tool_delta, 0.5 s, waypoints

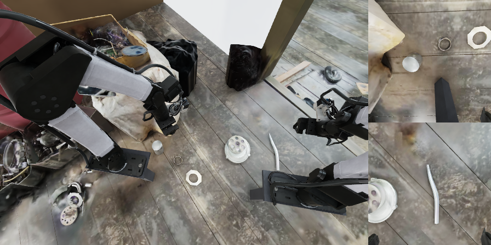R 482 645 282, 7 91 41, 98 0 -18, 92. L -120 598 301, 4 100 4, 52 2 -85, 92. Camera 1001, -7 89 45, 100 7 0

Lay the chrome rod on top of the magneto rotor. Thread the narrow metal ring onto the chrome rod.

R440518629502498499500 L481535637502479529500
